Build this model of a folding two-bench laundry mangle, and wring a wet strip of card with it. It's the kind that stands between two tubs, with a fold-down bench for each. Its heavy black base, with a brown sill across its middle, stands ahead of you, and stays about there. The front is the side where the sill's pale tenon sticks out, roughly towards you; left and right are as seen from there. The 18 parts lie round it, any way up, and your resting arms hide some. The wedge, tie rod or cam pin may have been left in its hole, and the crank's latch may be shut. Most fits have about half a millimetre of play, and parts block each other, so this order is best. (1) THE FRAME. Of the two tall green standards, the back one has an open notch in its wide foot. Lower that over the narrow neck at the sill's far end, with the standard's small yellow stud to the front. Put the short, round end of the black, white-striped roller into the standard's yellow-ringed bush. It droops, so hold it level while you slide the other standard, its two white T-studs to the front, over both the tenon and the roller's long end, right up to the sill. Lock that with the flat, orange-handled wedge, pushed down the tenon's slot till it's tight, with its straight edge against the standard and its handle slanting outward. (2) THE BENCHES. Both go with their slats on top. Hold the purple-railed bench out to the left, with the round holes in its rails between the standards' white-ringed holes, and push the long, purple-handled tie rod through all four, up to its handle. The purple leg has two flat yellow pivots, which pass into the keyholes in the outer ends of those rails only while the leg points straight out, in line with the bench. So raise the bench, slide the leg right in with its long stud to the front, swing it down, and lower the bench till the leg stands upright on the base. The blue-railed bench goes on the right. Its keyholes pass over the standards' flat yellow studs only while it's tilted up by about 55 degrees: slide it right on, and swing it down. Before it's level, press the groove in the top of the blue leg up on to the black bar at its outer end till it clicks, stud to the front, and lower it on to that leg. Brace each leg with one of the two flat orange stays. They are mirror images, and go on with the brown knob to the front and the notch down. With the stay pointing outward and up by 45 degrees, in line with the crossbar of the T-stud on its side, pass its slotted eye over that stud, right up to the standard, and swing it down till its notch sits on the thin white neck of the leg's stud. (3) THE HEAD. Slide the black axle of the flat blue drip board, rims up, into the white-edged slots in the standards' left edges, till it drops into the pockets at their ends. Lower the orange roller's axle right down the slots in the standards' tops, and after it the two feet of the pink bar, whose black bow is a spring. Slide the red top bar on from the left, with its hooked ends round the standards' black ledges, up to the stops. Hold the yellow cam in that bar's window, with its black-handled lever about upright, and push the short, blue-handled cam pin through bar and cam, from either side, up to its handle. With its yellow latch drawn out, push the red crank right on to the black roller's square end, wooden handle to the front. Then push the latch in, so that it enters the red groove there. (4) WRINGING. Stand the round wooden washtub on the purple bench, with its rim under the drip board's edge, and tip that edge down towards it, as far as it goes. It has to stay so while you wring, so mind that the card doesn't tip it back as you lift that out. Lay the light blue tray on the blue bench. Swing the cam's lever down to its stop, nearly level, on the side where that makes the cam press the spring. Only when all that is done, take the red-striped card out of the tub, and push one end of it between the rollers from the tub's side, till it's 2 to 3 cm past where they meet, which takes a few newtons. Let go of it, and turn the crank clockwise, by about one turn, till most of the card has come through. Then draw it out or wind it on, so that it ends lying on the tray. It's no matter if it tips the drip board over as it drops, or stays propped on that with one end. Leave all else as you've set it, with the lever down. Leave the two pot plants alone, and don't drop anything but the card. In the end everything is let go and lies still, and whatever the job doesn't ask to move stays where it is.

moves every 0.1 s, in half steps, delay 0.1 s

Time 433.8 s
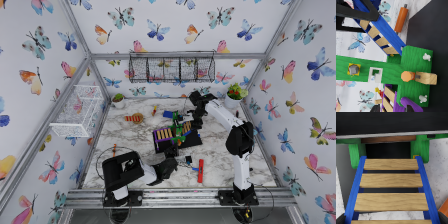C551 R536692379475597502486495599083 L514696345537523590519593469026

R500502506488488499490
R500502504490490502490
R500502498494494502490
hold
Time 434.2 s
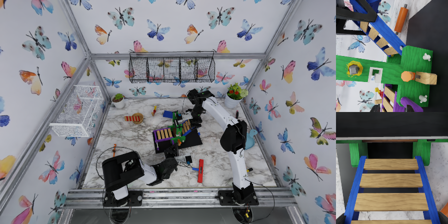C551 R536692380478597496482500598083 L514696345537523590519593469026

hold
hold
hold
hold
hold
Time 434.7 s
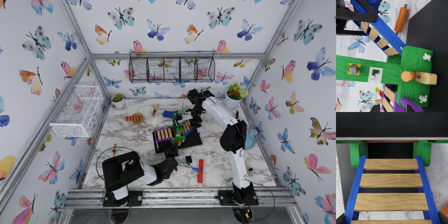C551 R536692380477597496481500598083 L514696345537523590519593469026

hold
hold
hold
hold
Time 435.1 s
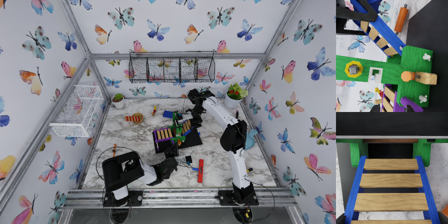C551 R536692380476597495481500598083 L514696345537523590519593469026

R496504496498500500490
R490510492496498500490
R486516491
R484520489494498502490
R486524491494498502490
R484524491494498502490
R486522491
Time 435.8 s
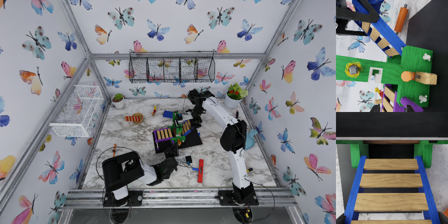C551 R536693380476597494481501598083 L514696345537523590519593469026

R486520491
R492514496498500500490
R496508500500502500490
R496506500
